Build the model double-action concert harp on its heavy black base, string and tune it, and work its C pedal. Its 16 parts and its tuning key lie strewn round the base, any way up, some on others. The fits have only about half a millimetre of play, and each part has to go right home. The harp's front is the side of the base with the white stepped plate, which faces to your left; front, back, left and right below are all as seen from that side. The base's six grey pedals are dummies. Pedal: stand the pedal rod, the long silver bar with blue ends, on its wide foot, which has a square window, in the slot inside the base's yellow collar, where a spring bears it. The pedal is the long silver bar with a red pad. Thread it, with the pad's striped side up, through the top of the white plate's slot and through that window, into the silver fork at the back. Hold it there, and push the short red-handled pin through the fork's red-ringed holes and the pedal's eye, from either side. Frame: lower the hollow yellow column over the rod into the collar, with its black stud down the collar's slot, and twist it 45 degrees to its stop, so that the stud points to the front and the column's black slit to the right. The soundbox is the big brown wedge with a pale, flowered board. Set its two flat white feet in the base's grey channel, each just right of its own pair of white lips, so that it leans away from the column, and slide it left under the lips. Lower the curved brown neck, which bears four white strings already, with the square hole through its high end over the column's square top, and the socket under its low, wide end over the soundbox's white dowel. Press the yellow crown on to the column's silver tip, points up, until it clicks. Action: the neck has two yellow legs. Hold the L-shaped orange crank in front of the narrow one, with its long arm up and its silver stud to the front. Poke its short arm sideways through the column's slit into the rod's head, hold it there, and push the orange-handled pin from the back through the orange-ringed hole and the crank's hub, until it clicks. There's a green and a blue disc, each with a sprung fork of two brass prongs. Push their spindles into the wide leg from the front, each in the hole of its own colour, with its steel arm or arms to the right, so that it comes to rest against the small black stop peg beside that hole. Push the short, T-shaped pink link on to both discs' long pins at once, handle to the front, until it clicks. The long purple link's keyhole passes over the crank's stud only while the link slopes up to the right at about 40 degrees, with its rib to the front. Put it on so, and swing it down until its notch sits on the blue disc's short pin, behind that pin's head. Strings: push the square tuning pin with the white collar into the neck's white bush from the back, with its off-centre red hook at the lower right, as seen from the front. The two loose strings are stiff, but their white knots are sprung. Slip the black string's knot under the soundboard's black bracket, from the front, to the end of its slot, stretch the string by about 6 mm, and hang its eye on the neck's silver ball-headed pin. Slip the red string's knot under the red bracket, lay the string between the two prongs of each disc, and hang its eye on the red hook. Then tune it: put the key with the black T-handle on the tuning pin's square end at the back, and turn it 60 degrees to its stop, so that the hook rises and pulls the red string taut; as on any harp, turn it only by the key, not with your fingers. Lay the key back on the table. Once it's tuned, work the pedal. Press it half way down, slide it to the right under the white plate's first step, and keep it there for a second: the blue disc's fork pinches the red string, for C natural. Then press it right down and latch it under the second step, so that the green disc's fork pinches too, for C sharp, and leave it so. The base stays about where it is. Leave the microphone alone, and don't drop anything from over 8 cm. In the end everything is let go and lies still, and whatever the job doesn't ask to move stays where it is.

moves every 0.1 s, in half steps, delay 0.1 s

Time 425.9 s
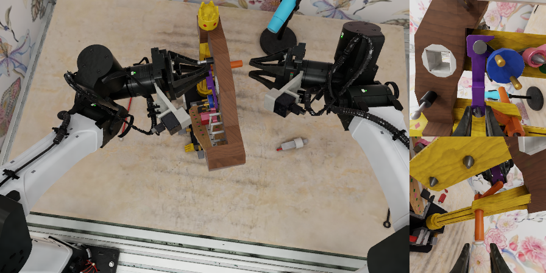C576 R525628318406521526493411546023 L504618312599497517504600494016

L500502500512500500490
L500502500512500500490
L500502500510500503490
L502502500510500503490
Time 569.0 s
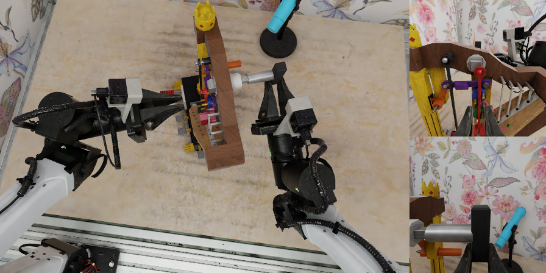C576 R534614306483471594598501518018 L491617294598495520520500402014

R482500498504494501490
R482500498502494500490
R486500498502494500490
R486502498500494498490
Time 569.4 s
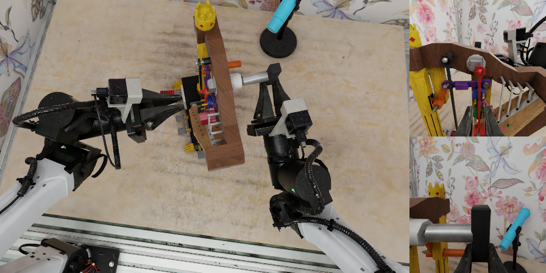C576 R531614306481470593598501520018 L491617294598495520520500402014

R484502498500492498490
R481502496499490496490
R477504495499490496490
R477504495499490496490
R477504497499490496490
R479504497499490496490
R479504497499490496490
R481504494499490496490
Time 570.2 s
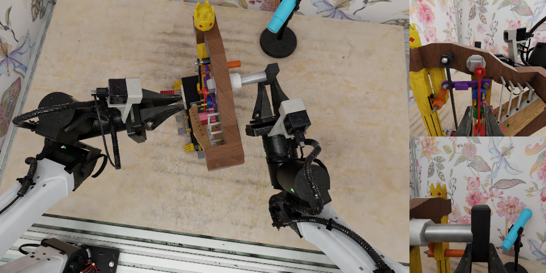C576 R530614306480469593598501521018 L491617294598495520520500402014

R481504494499492496490
R481504496499492496490
R483504496499492496490
R483504496499492496490
R485504496499492496490
R485504496499494496490
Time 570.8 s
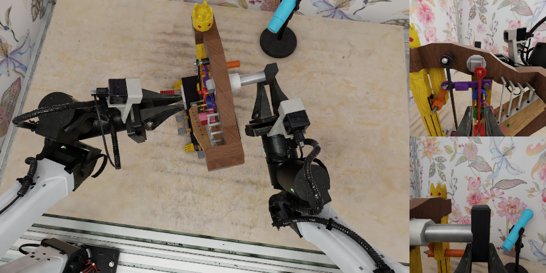C576 R530614306479469593597500522017 L491617294598495520520500402014

R487504496499494496490
R490506497
R490506497
R490506497
R492506497
R492506497
R492506497
R492506497
R492506497
R492506497
R492506497
R492506497
R494506497490498497490
R497506496483498494490
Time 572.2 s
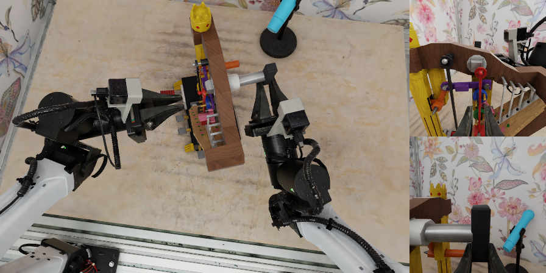C576 R529614306478469593597500523017 L491617294598495520520500402014

R499508496471498492490
R499510494460498491490
R499510492454500490490
R501512492452500490490
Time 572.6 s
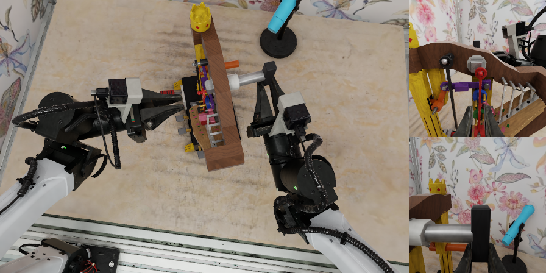C576 R529614305476481595597498524017 L491617294598495520520500402014

R503514492451502492490
R505514491451504492490
R505514489451504492490
R509514489451506492490
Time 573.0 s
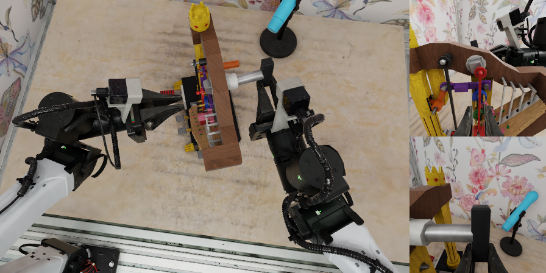C576 R529614304475503597597498525017 L491617294598495520520500402014

R511512489451506492490
R510510487450506490490
R510510487450506490490
R510510487453506492490
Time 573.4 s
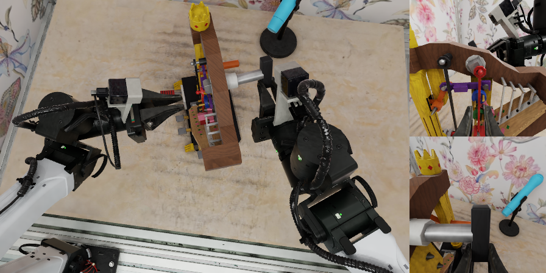C576 R530613303477527593597498525017 L491617294598495520520500402014

R510510487453508492490
R511508489455508492490
R513508488455506492490
R513506488455506492490
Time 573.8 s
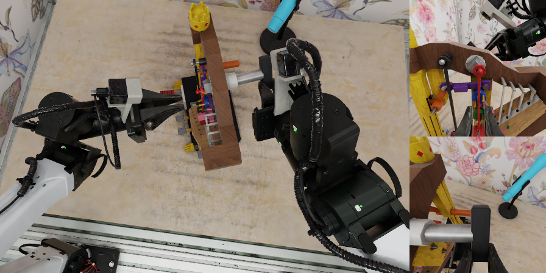C576 R530613302480549585597498524018 L491617294598495520520500402014

R513506488455506492490
R513504490455508492490
R513504490457508494490
R513504490459508493490
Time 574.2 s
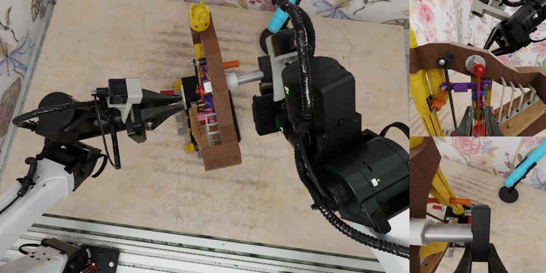C576 R530612301484569571597498524018 L491617294598495520520500402014

R513504492465508495490
R513502494471508496490
R513504494482508498490
R512504496490506499490
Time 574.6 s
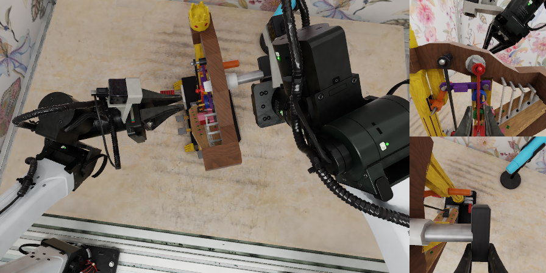C576 R530611300488580558597498523017 L491617294598495520520500402014

R512504498496504501490
R512502498
R512502498
R510502499
R510502499
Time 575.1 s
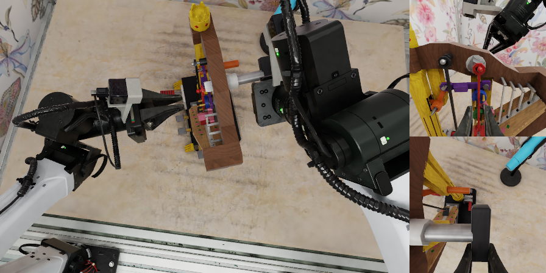C576 R530612300488581557597499522017 L491617294598495520520500402014

R508502501
R508502499
R508500499
R508500501
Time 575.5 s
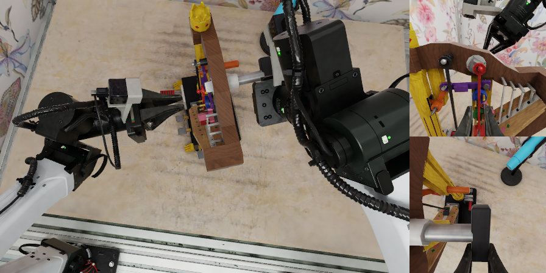C576 R531612300487582556597500522017 L491617294598495520520500402014

R508500501
R506500499
R506500501
R506500501
R506500501
R506500501
R504500501
R506500501
R506500501
R504500501
R504500501
R502500500504502499490
R498500500508502501490
R498502500512502500490
R496500503514500500490
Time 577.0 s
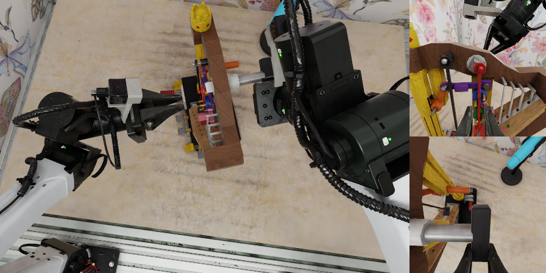C576 R531612299487581557598501522017 L491617294598495520520500402014

R494500503516500500490
R492500503518500500490
R494498503514500498490
R494498503510500497490
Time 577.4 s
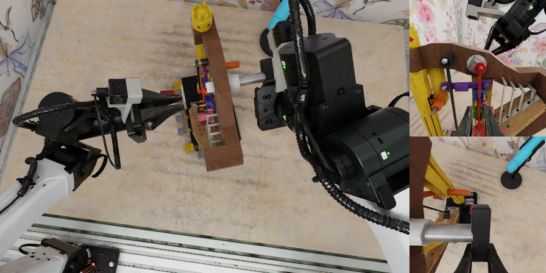C576 R531613299485577562598502521017 L491617294598495520520500402014

R494498503508500497490
R494498503508500497490
R494498503506500497490
R496498503
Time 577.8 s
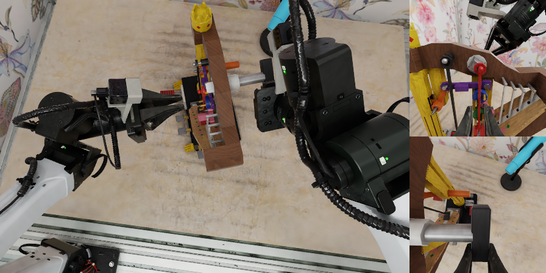C576 R531613299485576563598501521017 L491617294598495520520500402014

R496498503
R496500503
hold
hold
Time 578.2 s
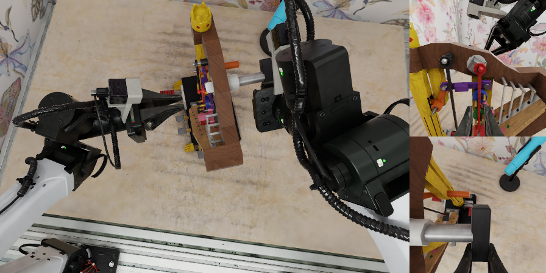C576 R531613299487576564598500521017 L491617294598495520520500402014

hold
hold
R502500502502500500508
R506500503
R506500503
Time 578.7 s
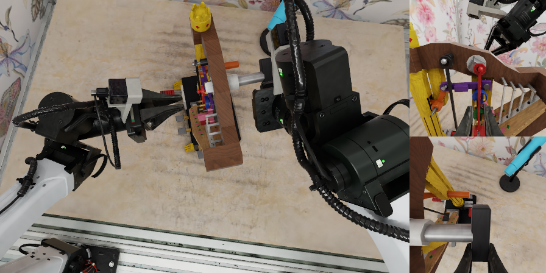C576 R530613299486575564598500521017 L491617294598495520520500402014

R508500503
R511500505
R513500504
R517500504
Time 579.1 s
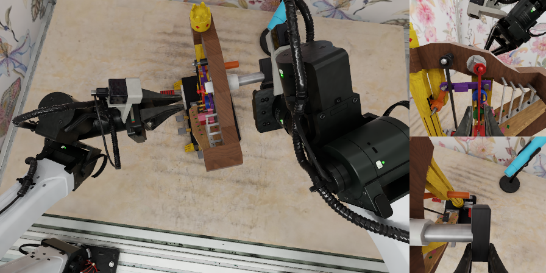C576 R530613300486575565598499522018 L491617294598495520520500402014

R519500504
R521500505
R523500505
R527500505
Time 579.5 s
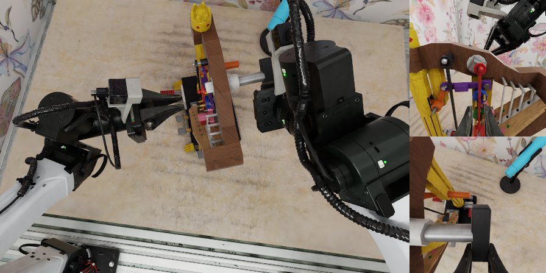C576 R531613300485575565597500523018 L491617294598495520520500402014

R529500506
R533498506498506498500
R535498505500506498500
R535498505499508496500
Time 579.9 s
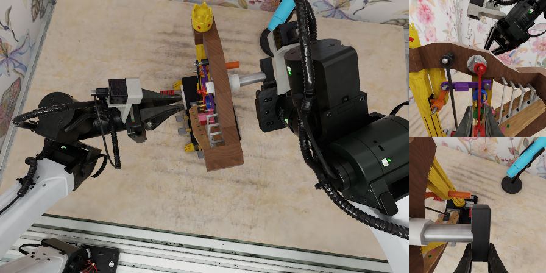C576 R531613300483575564597501525018 L491617294598495520520500402014

R533498506499510496500
R533498506499510496500
R533498506499510496500
R533498506499510496500
R533498506499510496500
R529498502499508496500
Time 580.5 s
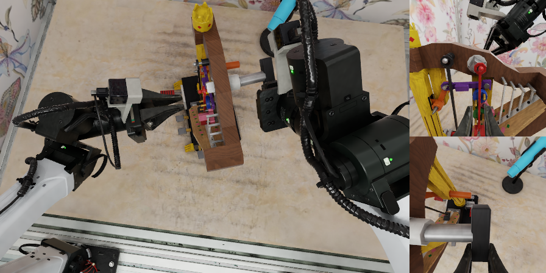C576 R531613300482575564597502525018 L491617294598495520520500402014

R525496503499508496500
R520496501501506496500
R518496502501506496500
R516496502501506496500
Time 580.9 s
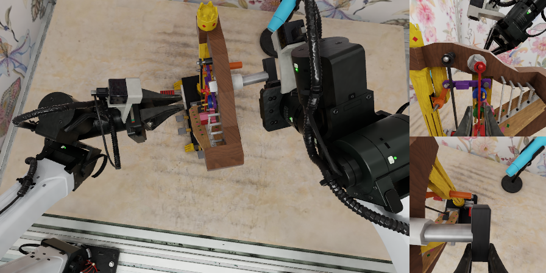C576 R532613300482575563597502524018 L491617294598495520520500402014

R514496500501506496500
R512496500501504496500
R512496500501504496500
R510496501
R510496501
R508498501
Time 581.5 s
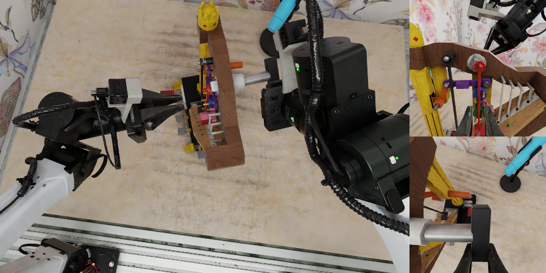C576 R533613300484576563597501524018 L491617294598495520520500402014

R506498501
R504498501
hold
hold
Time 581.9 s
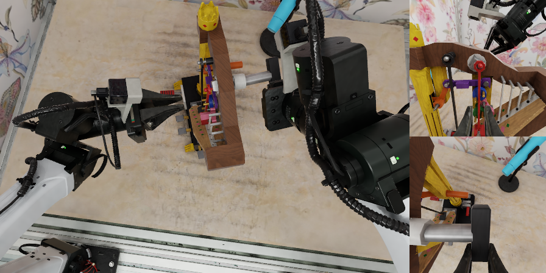C576 R534613300485576564597500523018 L491617294598495520520500402014

hold
hold
R496500499500502502490
R491502495501506504490
R489502493501508504490
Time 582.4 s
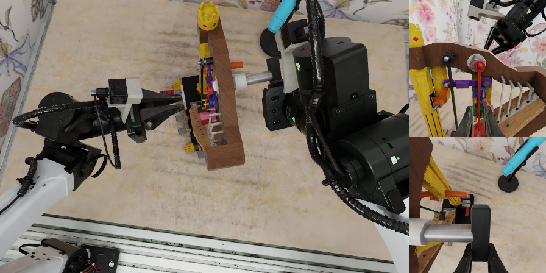C576 R534613300485576564597500523017 L491617294598495520520500402014

R487504494499512506490
R483504494499508508490
R471506498500500512490
R464502501500496514490
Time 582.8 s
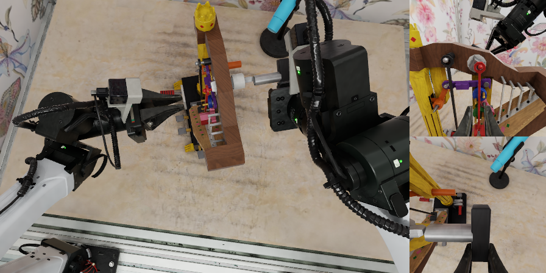C576 R539613299495577564599495514018 L491617294598495520520500402014

R458498502502494516490
R456494504504492518490
R458494504504492516490
R464494505504492514490
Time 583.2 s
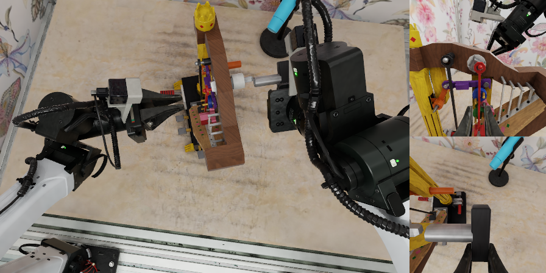C576 R538614299494577564599497513018 L491617294598495520520500402014

R474494503503494510490
R478494503503494508490
R482496500503494506490
R486496500503494504490
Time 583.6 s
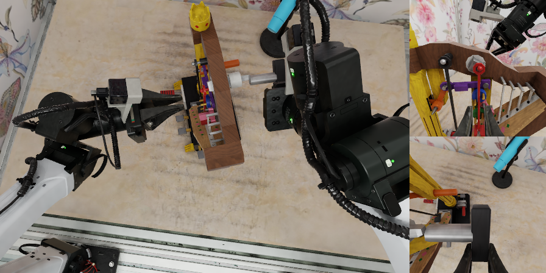C576 R536614299491576564599500514018 L491617294598495520520500402014

R486496500501494504490
R488496500
R490496499
R492496499
